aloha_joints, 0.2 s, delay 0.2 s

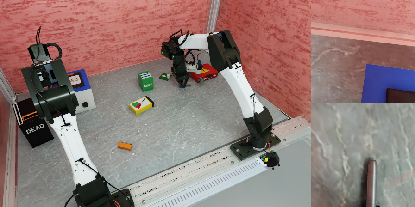R joints 13 139 118 -72 11 110, 451 -233 19, -2 -19 -98, -99 12 -1, 33. L joints 6 118 93 -12 0 0, 581 365 155, 79 8 -61, 11 -99 0, 0. Camera -322 261 701, 68 -30 -67, -41 -91 -1
[0.104, 2.061, 1.621, -0.213, -0.004, -0.004, 0.00, 0.228, 2.428, 2.057, -1.255, 0.184, 1.922, 0.35]

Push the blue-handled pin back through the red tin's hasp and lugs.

[0.104, 2.061, 1.621, -0.213, -0.004, -0.004, 0.00, 0.228, 2.428, 2.054, -1.257, 0.180, 1.923, 0.29]
